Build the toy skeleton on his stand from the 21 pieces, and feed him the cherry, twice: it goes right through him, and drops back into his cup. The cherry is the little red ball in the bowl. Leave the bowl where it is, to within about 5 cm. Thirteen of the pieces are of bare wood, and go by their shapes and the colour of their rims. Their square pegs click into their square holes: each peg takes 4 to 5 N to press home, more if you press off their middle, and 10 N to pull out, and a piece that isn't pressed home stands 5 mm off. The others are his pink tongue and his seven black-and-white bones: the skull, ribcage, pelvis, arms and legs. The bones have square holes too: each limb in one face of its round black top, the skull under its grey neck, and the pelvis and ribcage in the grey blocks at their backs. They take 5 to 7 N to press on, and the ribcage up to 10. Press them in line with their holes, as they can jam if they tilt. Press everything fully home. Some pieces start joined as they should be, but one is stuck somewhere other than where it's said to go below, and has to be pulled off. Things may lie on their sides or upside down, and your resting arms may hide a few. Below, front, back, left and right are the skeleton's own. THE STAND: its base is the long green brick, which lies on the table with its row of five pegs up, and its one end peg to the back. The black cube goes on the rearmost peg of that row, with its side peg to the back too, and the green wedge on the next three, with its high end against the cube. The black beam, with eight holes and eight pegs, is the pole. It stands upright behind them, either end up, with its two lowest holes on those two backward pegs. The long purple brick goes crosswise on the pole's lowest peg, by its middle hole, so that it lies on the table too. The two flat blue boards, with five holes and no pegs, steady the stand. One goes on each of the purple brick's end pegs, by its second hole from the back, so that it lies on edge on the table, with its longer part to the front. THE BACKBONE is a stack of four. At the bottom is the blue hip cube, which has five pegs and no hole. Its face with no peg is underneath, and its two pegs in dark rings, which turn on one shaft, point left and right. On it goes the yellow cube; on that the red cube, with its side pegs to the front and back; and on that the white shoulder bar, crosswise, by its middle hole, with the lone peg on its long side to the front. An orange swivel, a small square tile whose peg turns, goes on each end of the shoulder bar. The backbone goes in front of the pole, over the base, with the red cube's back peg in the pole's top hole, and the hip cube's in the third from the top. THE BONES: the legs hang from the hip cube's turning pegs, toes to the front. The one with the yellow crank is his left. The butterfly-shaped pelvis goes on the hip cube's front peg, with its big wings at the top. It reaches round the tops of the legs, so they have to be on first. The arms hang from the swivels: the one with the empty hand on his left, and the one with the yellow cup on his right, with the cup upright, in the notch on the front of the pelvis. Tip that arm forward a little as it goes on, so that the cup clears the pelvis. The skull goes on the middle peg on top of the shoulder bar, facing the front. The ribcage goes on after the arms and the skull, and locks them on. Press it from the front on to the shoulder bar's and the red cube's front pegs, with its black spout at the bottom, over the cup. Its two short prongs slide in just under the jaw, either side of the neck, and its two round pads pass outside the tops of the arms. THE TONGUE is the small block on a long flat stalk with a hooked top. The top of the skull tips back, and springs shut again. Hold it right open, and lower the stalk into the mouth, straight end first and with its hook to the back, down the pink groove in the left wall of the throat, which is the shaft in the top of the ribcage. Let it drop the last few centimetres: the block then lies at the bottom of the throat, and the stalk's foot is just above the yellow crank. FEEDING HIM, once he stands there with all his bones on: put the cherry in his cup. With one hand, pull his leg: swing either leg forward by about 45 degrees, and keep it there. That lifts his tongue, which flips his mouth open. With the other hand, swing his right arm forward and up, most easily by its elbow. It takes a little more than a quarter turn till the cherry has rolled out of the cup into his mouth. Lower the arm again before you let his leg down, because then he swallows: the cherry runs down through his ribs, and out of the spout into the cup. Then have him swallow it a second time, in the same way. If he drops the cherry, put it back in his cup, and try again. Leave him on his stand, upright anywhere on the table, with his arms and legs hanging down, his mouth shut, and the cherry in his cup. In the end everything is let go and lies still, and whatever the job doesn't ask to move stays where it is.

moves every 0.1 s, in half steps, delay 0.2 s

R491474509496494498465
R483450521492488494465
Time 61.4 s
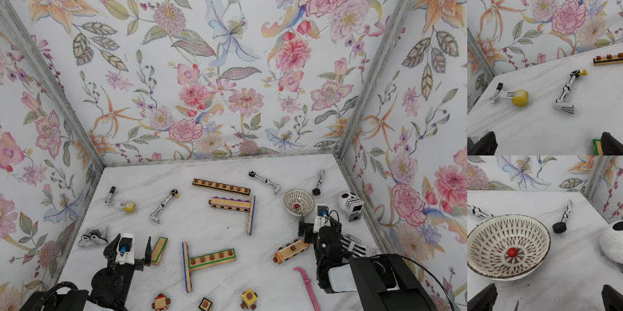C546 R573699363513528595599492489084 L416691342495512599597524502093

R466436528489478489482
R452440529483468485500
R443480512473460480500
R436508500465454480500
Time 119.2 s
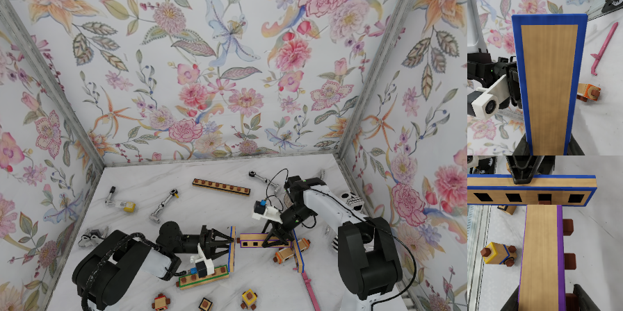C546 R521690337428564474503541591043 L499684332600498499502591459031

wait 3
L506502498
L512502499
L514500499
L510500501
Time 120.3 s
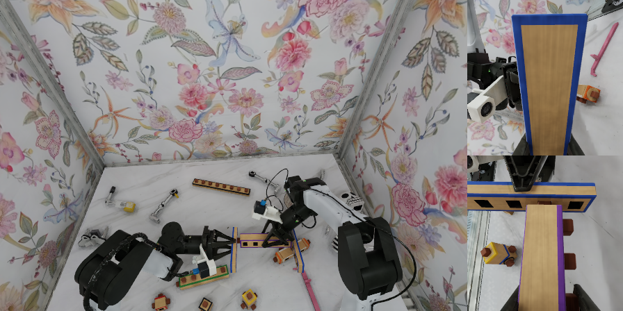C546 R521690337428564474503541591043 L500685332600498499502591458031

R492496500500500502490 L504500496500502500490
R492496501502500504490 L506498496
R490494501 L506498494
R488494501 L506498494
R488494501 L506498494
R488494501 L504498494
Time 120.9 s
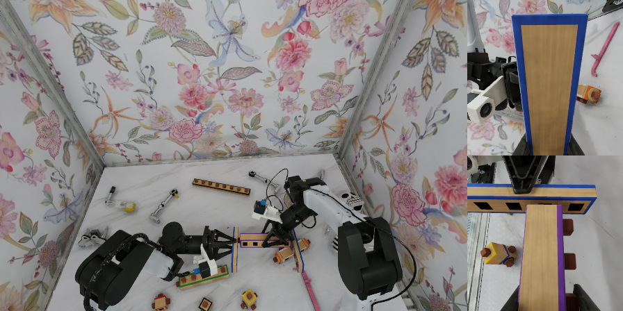C546 R521690337428564474503541591043 L501685332600498500502591458031

R488494501 L506498494
R488494501 L506498492
R488494501 L506498492
R480488503502496504490 L511496487504508504490
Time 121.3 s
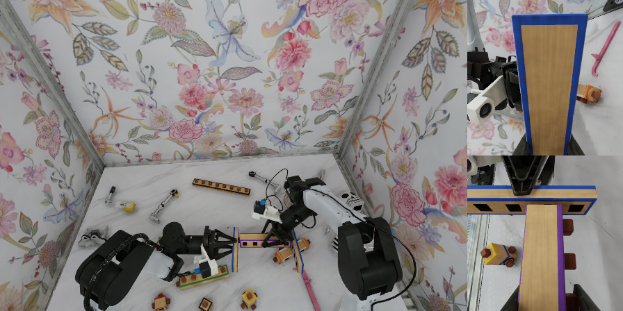C546 R521690337428564474504541591043 L501685332600498500502591458031

R472480504504494504490 L515494481503514508490
R464476502505500512490 L520490475504520500490
R456474495504506524490 L520488467504524492490
R450476497504494532490 L529488460504516494490
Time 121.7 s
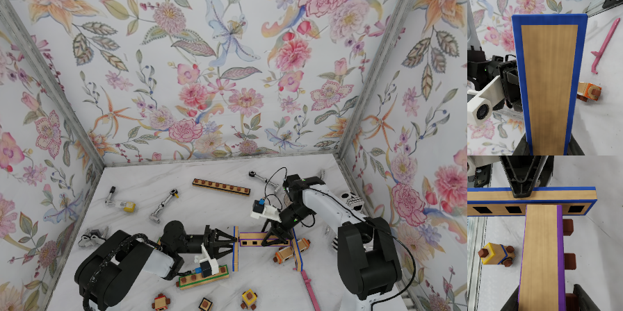C546 R521689338429566475505540592043 L501685333600499501501591459031

R444470501503482540490 L535482456506508498490
R456474499504488536490 L522482467504504494490
R470482494504498530490 L512486475503506488490
R471476490503498518490 L510484473504514498490
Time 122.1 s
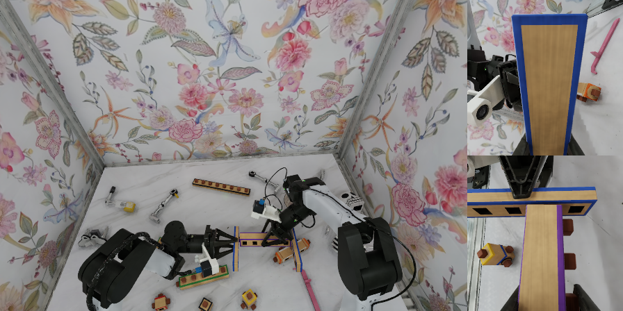C546 R521691338429565474504541591043 L502686334600498502502591458031

R472472494502494506490 L512488471503518508490
R460462500505500514490 L516480467506522502490
R448460499506506524490 L522480461506528494490
R462476494503504520490 L518490467504520494490
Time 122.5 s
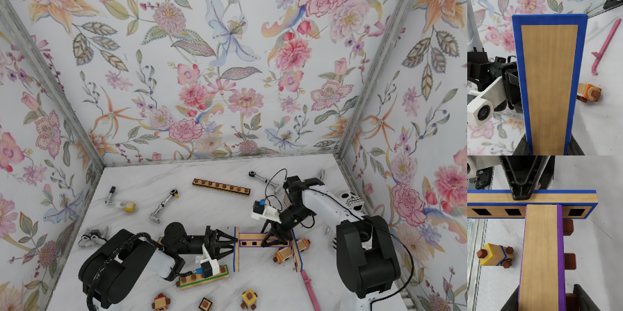C546 R520690338428565474503540592043 L502685333600498501502591459031

R474484492501500514490 L512494473502514496490
R480488495499496512490 L507494478500506500490
R486490495499496510490 L505496482500502500490
R490494495500494508490 L503498484500500502490
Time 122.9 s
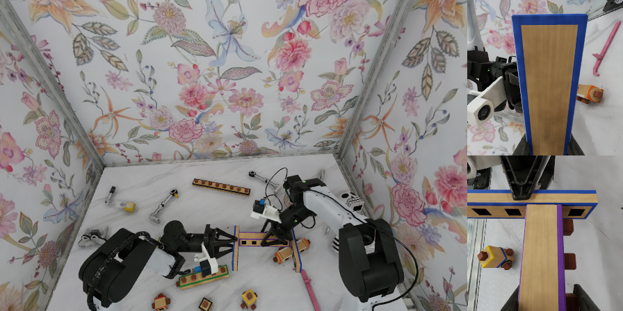C546 R521690338428565476505540592043 L502685333600497499502591459031

R492494496498494506490 L501498484
R496498496498496504490 L499500488498500502490
R502500494496498500490 L497500492498498502490
R506504492496498498490 L492502496496496502490
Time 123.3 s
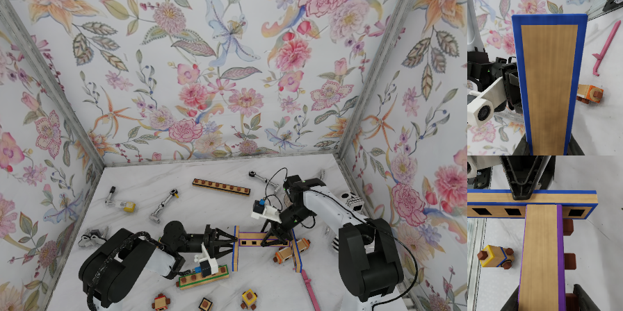C546 R521690338428565476504539592043 L502685333600497499502591459031

R508504493496498496490 L492502496
R508504493496498496490 L492502496
R508504493496498496490 L492502496
R508504493496498496490 L492502496
R508504493 L494502496
R508504495 L496502496
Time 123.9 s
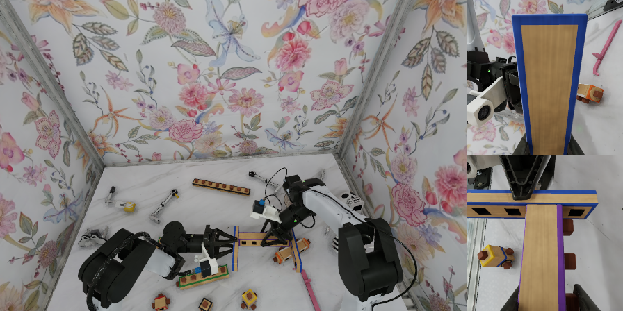C546 R520690337428565475504540592043 L502685332600497500503591459031

R508504497 L496502498
R508504499 L496504498
R508504499 L498504498
R508504499 L498502500
R508504497 L498502500
R508504497
R506504496
R506504496
R506504496
R506504496
R504474500493506488490 L498502500500500500516
R502446504489512479490 L500500500500500500516
R502444506489512479490 L498500500500500500514
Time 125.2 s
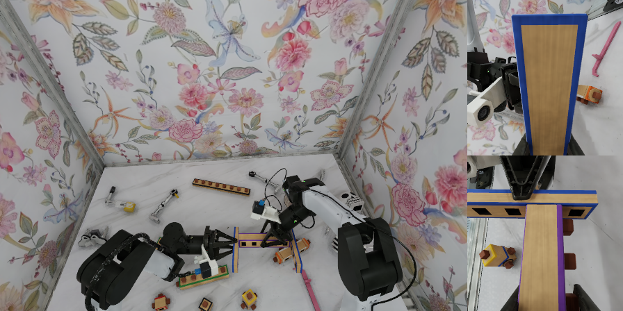C546 R520689337429565474504540592043 L502685332600497500503591459031

R498454502485518477490 L500500500
R492462500480526475490 L500508496
R490470503480532469490 L470512496
R487474509480536467490 L442514494498506502500
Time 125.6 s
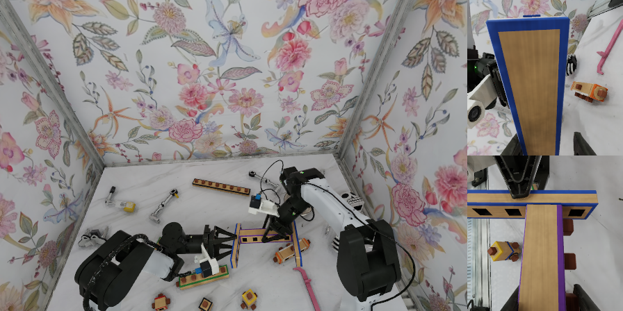C546 R522683337439575474515543589043 L501683333600496503505591460046

R489482513484538467490 L422512503492502503500
R495490514484538467490 L417504511488498503500
R499498510488532473490 L445492507494502502500
R500508506488530469490 L456480523490494501500
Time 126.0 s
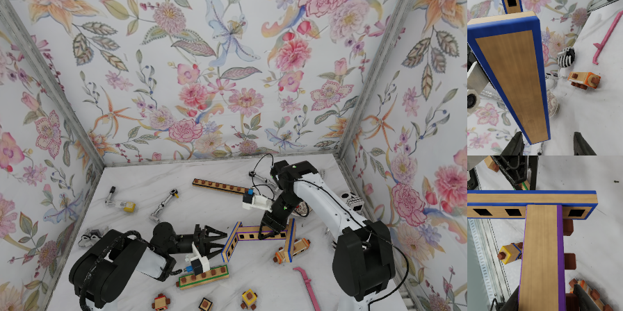C546 R521679339448583477535545582043 L490687336600499508505589454046

R498512506490532465490 L458480537482486503500
R497508510494526474490 L468484534482488503500
R497508514496530472490 L461486546478482503500
R499508516498534468490 L458486556474478502500
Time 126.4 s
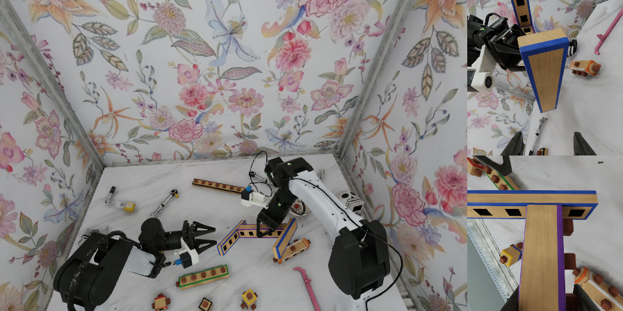C546 R520679339458588478552543574043 L482684341599501515507585448046

R497510520500538462490 L448482567472470502500
R497510520502540462490 L441474572472466502500
R499512522504544460490 L442478567470464504500
R500514526506546460490 L440480562468464504500
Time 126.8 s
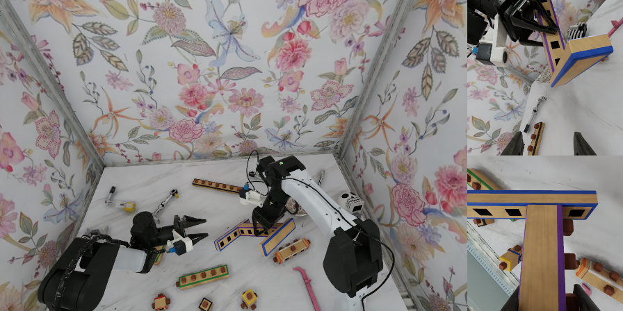C546 R520679340470594482568534565043 L474683349595506529514576437046

R498514528510548463490 L436484556468464504500
R498512530512548463490 L433484552468464504500
R498512530516548465490 L431484546468464504500
R496510534520548465490 L429484540468466502500
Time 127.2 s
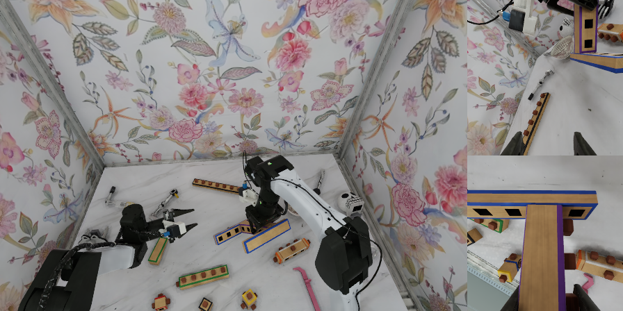C546 R519681342487599489586517547043 L462682358586517548528563427046

R496510534522548467490 L430482532468466502500
R494510536526550468490 L428484526468464502500
R494510538528550470490 L429482518468464504500
R492508538532550472490 L427480513470464504500
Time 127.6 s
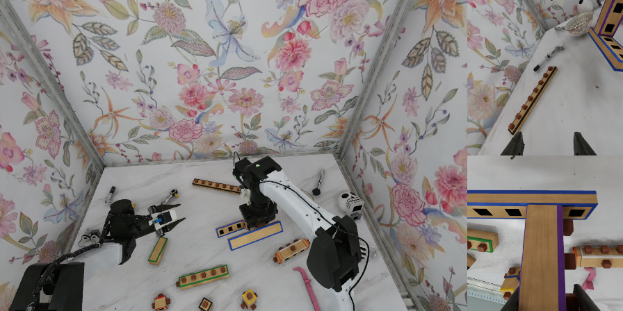C546 R517682344500600496595502532043 L451682361576528558540551423046

R490508539534550474490 L428482506470466504500
R490506539538550476490 L426484499470466504500
R487506541539550478490 L429484490468466504500
R485506541541548479490 L429482484468466504500
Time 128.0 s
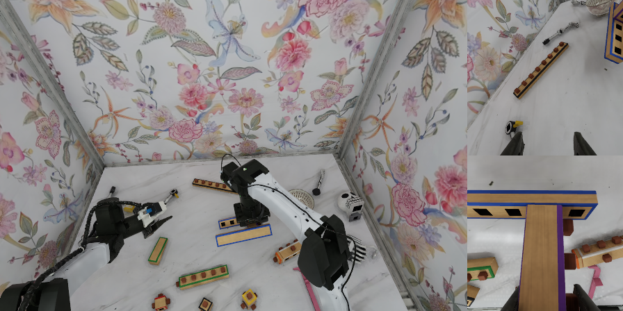C546 R515684346513599505599487510043 L439682360563542566554538425046

R483506543545548481490 L432480474470466504500
R483506543547546481490 L432482466470466504500
R481506543551546485490 L436482458468466504500
R479504545553546487490 L437482452468466504500
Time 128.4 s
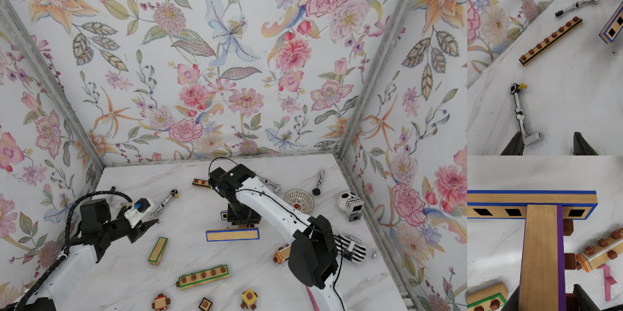C546 R511686349526595516596476485043 L426682354547558567569524431046

R477504547557546490490 L441480444468466504500
R473506548559544492490 L444482438468468504500
R471508546561542494490 L457482445474474502500
R469510546562542496490 L469484456478480503500
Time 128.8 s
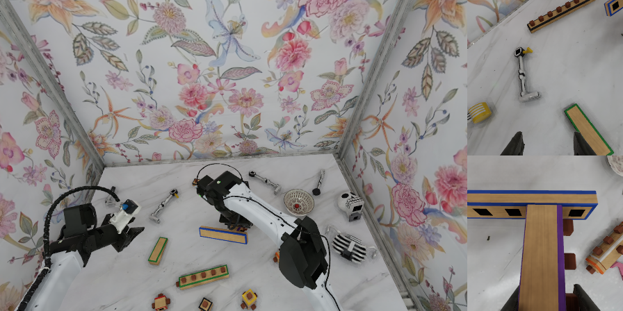C546 R507689351536590526589475463043 L417681343533571563580514442046

R465514546564540498490 L483484477488488501500
R463518546566540498490 L490482495496496502500
R465530544564536500490 L494478508
R467536540562534500490 L495474516508500502500
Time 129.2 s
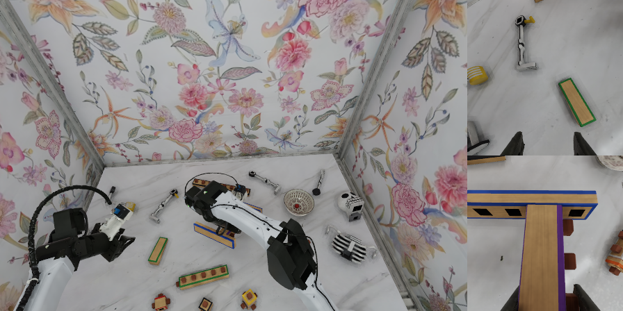C546 R501695353544582537580482443043 L415682337529578556584508447046

R474530536556528501490 L495472520512502503500
R484526533546522499490 L495470522512502503500
R488518531540516500490 L497470522512502501500
R492510532534510500490 L497470522512502501500
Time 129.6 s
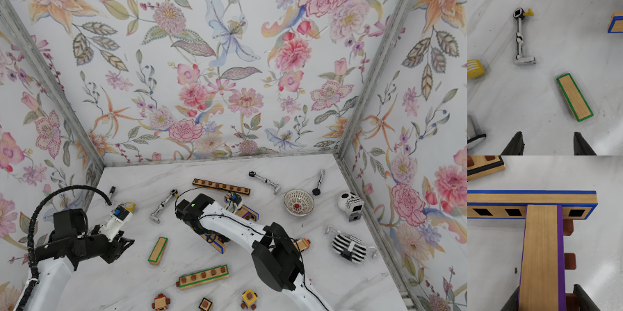C546 R498703354549576542573490432043 L414682336528578556585507447046

R492506530530508500490 L497470522512502501500
R494508526528504496490 L497470522512504501500
R495508522524502496490 L497470522512504503500
R495508520522502495490 L499474518512504501500
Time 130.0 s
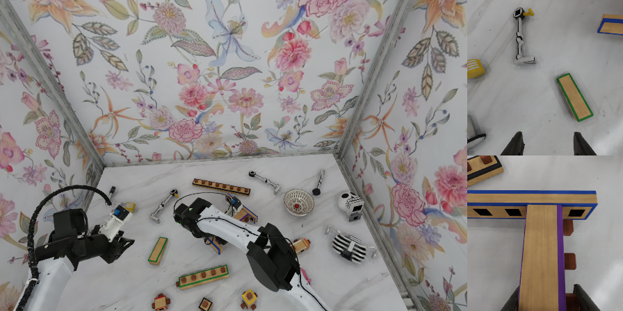C546 R497706355551574544569495428043 L414682337528578556585507448046

R497508520520502493490 L499482514510504501500
R501512518520502493490 L501482514508504500500
R499506520520500493490 L501482514510504501500
R499496520520500495490 L501482514510504501500
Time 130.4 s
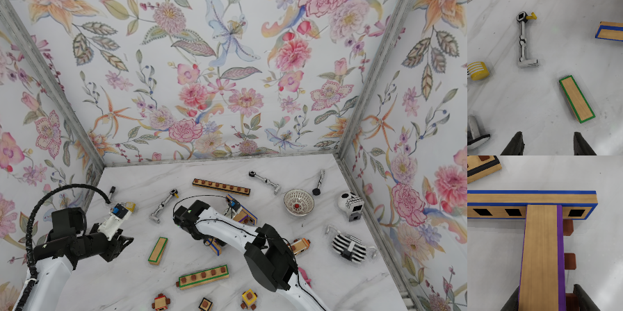C546 R496709355552574544568495427043 L414681337527578557585508448046

R499492518520498493490 L501482514508504500500
R501492518518498493490 L501482514508504500500
R501492518518498493490 L501482514510504501500
R501494518518498493490 L501482514510504501500
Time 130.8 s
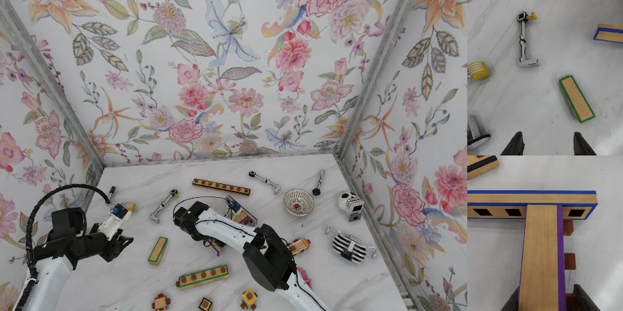C546 R496709355552573544568496427043 L414681337527578557585508448046

R501494518518498493490 L501482514510504501500
R501494518518498493490 L501482514510504501500
R501494518518498493490 L501482514508504500500
R501494518518498493490 L501484514508504500500
R501494516516498495490 L501484514508504500500
R503496512512498495490 L501486512508504500500
R505496510508500495490 L501486512508504500500
R503494508506500496490 L501486512508504500500
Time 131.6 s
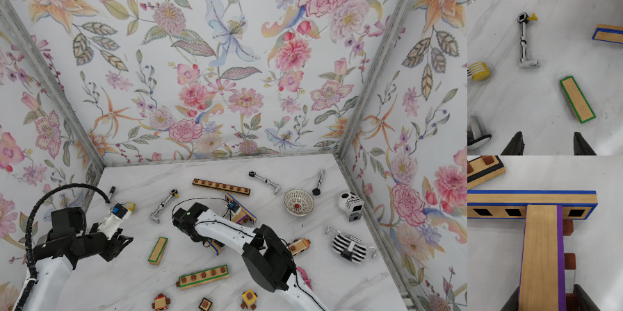C546 R496709357552570548568499427043 L414681337527577557585509448046

R503494508506500496490 L501486512508504500500
R503492508506500496490 L501486512508504500500
R503492508506498496490 L501488512506502500500
R504492506504498496490 L501490508
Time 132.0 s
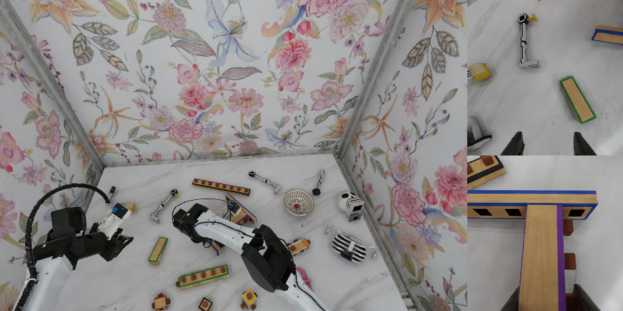C546 R496709357553570548568500427043 L414680338527577558585509447046

R502492506 L502496504
R504492506
R504492506
R504492506
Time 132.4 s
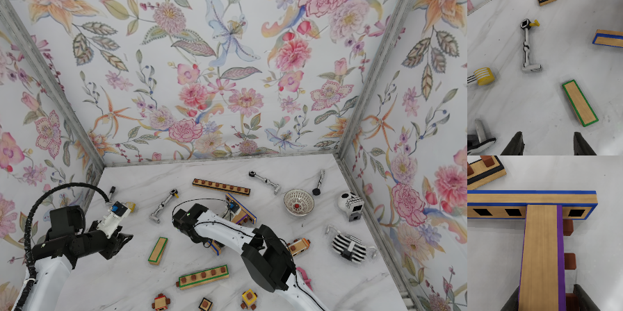C546 R496709357553570549568500427043 L414679339527576559584511447046

R502502504506498496490
R502512504506498496490
R502512504506498496490
R500514504506500496490
R500514504506500498490
R502518504506500496490
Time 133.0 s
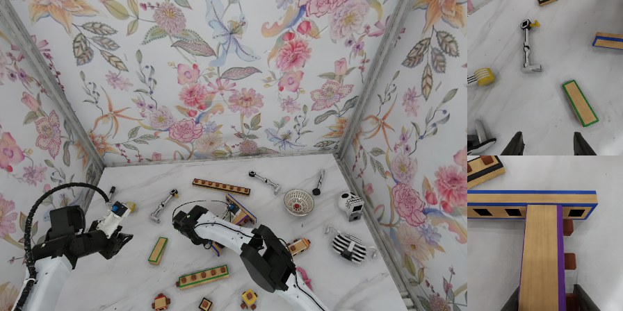C546 R496711357553568550568500427043 L414679339527576559584511447046

R502518502
R500518504
R502516504
R502512502
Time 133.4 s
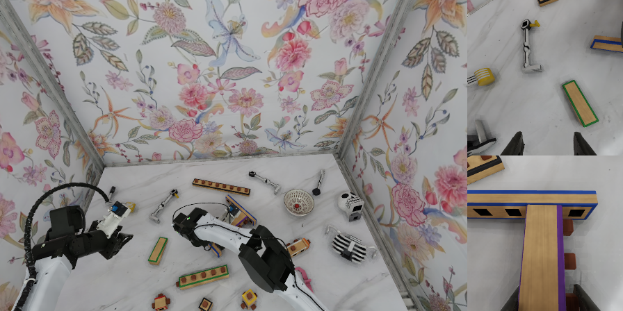C546 R496714357554568551568500427043 L414679339527576559584511447046

R504506502
R502502502
hold
hold
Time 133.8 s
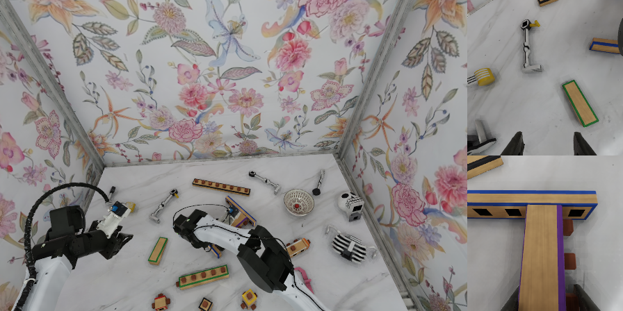C546 R496715357553567551568501427043 L414679339527576559584511447046

hold
hold
hold
hold
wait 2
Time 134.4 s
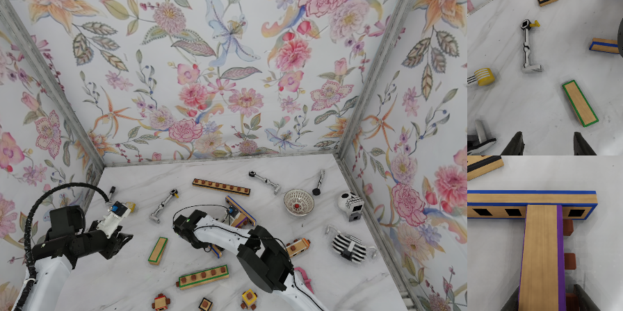C546 R496715357554567552568501427043 L414679339527576559584511447046

hold
hold
R502500500500500500514
R502500500500500500507
R502500500500500500506
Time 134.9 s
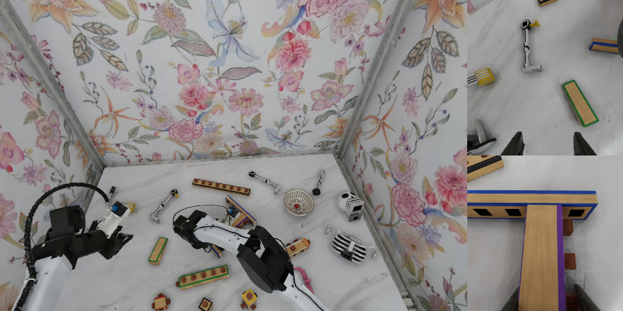C546 R496715357554566552569501427047 L414679339527576559584511447046

hold
hold
hold
hold
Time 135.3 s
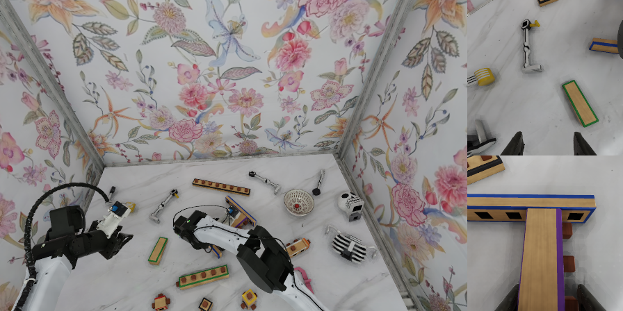C546 R496715358555565553569501427049 L414679339527576559584511447046

R483482485500500506500
R470462470501500508500
R457444457503500510500
R447428453503500512500
R465416458497500512500
R488414463490500507500
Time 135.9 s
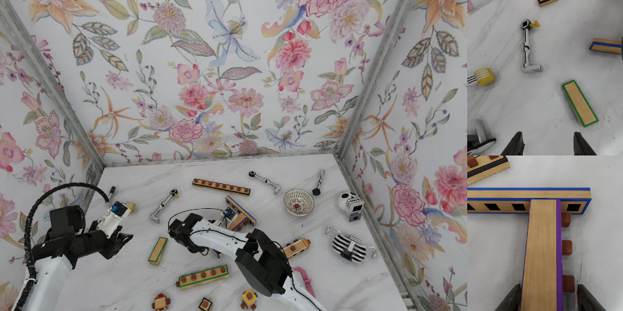C546 R490710353551565556570506429049 L414679339527576559584511447046

R533428486476498502500 L528508498490502495512
R560430506468496502500 L558514496481502491512
R571434518466494502500 L571518492475502488506
R583444525464492502500 L571522482468496492500
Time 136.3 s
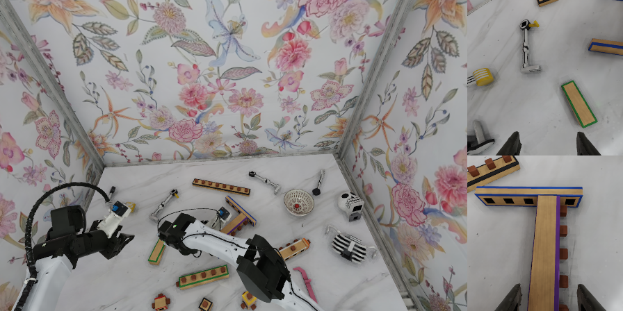C546 R490702350549569553571503430049 L418679339530576557583508445057

R581460521460488502500 L566526476462492494500
R573470515460486503500 L566528472462492496500
R563472516463484508500 L564530466460490500500
R561472514467482510500 L563532458460488503500
